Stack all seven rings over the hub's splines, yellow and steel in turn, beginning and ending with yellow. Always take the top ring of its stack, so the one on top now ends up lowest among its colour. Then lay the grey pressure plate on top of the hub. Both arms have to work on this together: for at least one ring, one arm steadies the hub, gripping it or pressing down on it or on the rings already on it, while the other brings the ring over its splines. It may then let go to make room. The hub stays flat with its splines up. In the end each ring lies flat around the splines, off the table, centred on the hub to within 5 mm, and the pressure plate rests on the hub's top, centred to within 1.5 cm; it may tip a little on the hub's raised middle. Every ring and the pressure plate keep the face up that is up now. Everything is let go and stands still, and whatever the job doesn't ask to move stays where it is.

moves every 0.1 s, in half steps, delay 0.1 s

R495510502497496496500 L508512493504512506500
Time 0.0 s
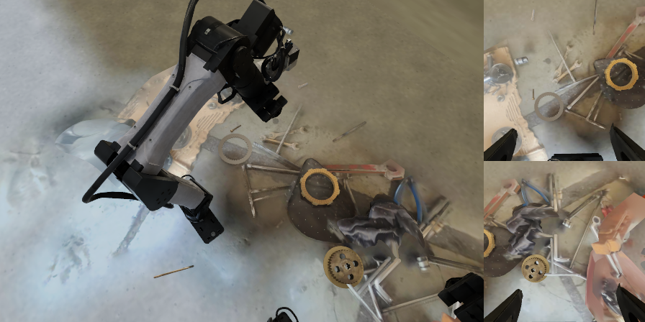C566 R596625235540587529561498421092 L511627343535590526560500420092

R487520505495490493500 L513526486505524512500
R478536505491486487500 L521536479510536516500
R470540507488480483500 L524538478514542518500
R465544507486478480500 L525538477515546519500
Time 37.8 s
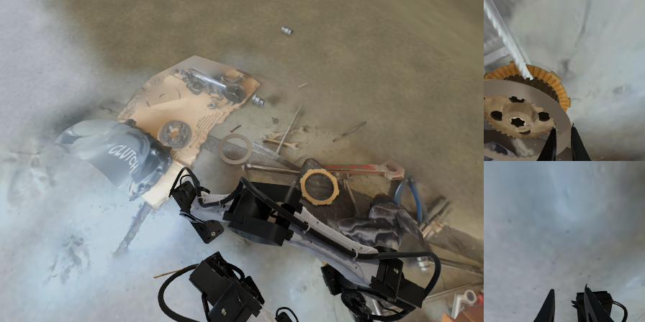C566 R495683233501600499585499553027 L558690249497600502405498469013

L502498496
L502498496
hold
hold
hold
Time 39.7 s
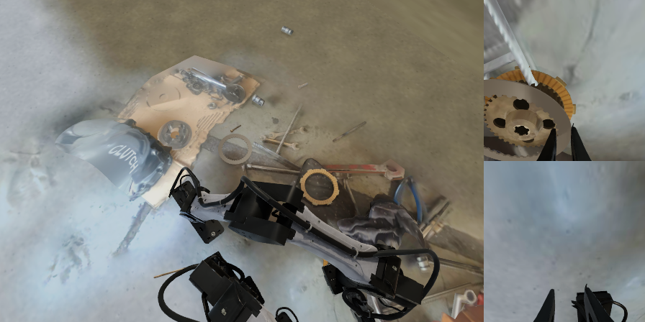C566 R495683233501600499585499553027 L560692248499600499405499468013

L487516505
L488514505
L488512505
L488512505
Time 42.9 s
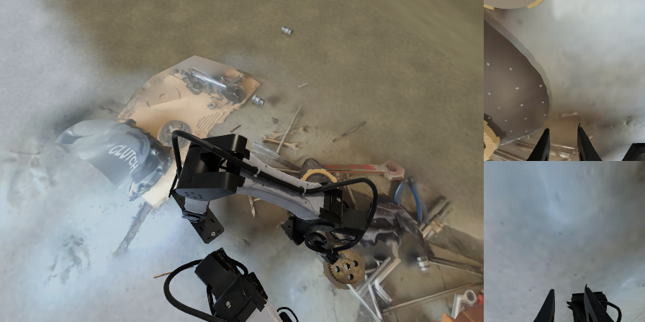C566 R499683237502600499585499552027 L533687281493600500425494434026

R539502552502486501500 L453486568504472493500
R539500557503484504500 L454486571504474491500
R537496560503482504500 L454486571504474491500
R535494561504482502500 L454488571506476492500
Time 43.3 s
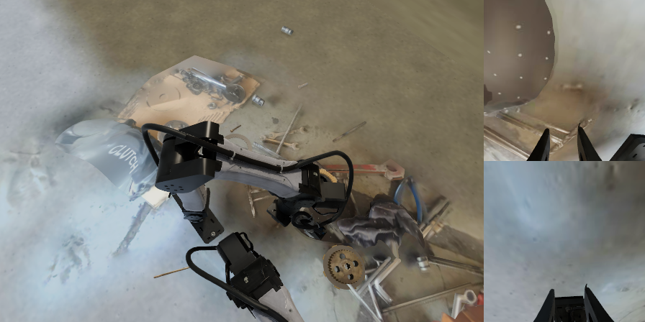C566 R506685244502600497584500554027 L524687292494600498437495422026

R535494564505482503500 L453490573505476494500
R537492565505482503500 L452492575507478495500
R539492566505482503500 L452490575506480496500
R537492565505482503500 L451490574506482496500
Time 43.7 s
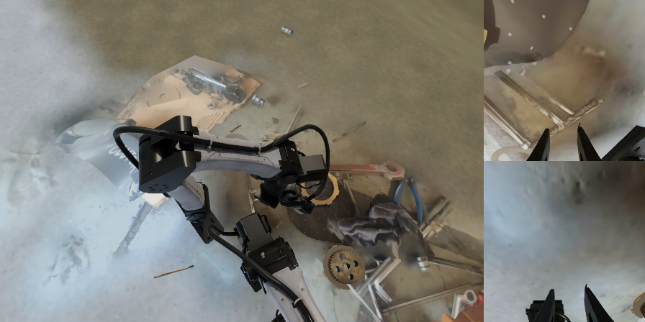C566 R512685253501600497582501558027 L516687304496600498452496412026

R540494564506482501500 L448492575506484496500
R540494564506482501500 L446494574507484499500
R542494565504484500500 L446494574507484499500
R544494566504484500500 L445494571506486501500
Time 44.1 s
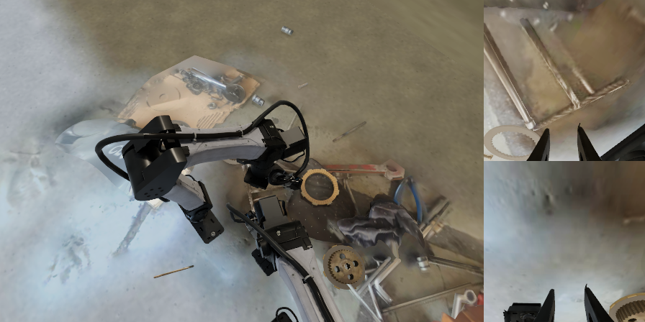C566 R519685263500600497578501562027 L507686318498600498469497405026

R544494564504484500500 L442492569506486501500
R545494562504484500500 L441494567506486501500
R546494565504484500500 L437496565506486501500
R547494563504486500500 L439506557506488501500
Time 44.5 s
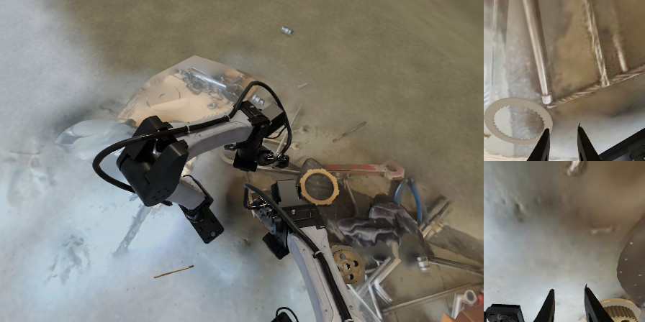C566 R526685272500600498575501566027 L497687329498600498484497401026

R548496561504486500500 L441514552505490503500
R547496559504486500500 L460532536505496503500
R547496559503486499500 L473546523
R548496557503486499500 L481552506500506504500
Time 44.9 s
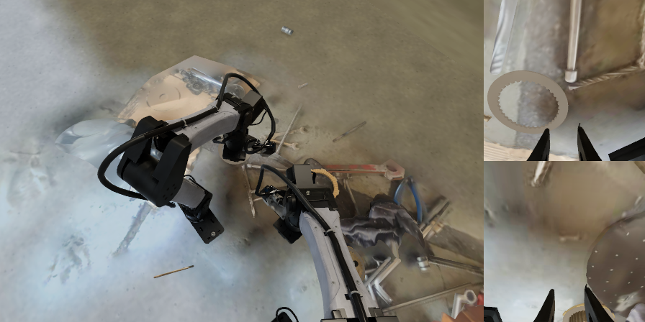C566 R532685280499600500572500569027 L493691335499600500490500401026

R550496558503486499500 L485546499500506504500
R550496553500486500500 L489530499502504505500
R549498555500486500500 L492518498500504504500
R549498555503488499500 L493510501
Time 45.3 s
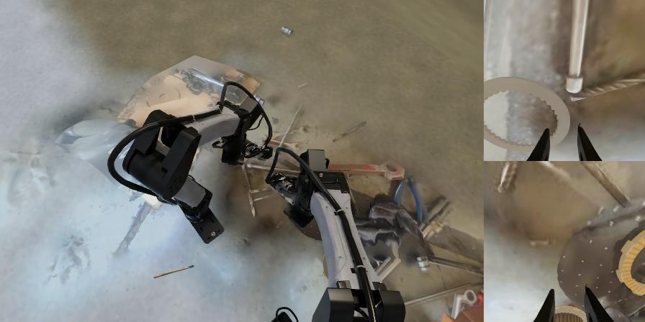C566 R540685291499600501568500573027 L491697335499600499489499401026

R550498553503488499500 L493506501
R536498535500490500500 L493504501
R533498532500492500500 L494502504
R532500531500492500500 L494502504
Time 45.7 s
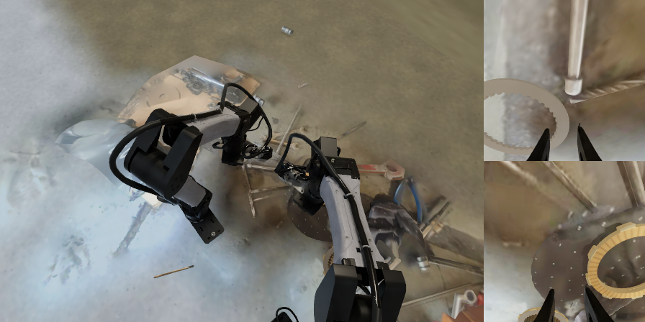C566 R545684297499600501565500576027 L491698335499600499489498401026

R532500531500494500500 L494502504
R531504524 L495502502
R526508519500494500500 L495500502
R523508518
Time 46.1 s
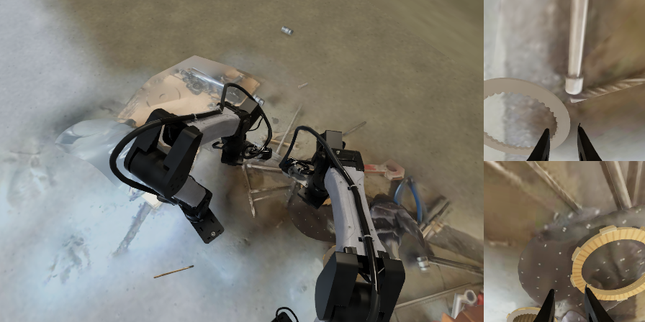C566 R547685300499600501564500577027 L491698335498600499487499401026

R519512511
R515514510
R513518504
R513516504
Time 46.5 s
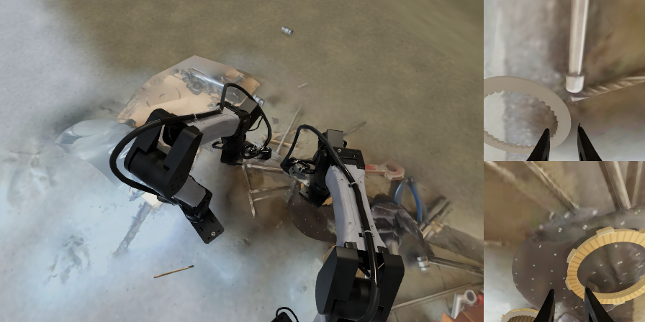C566 R548686301499600501563500578027 L490698335497600499487499401026

R513516502
R512520497
R512520497
R512518495
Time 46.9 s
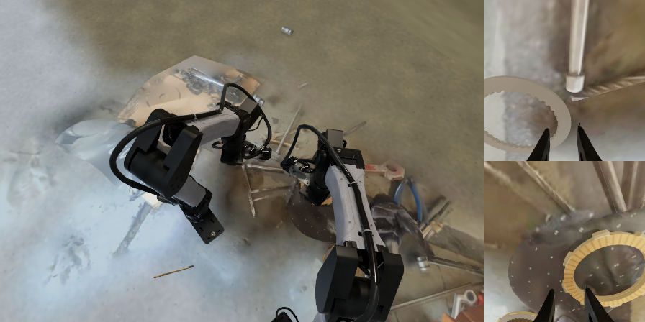C566 R548687302499600502563499578027 L490698335497600499487499401026

R511518492
R511518492
R511520492
R508516493
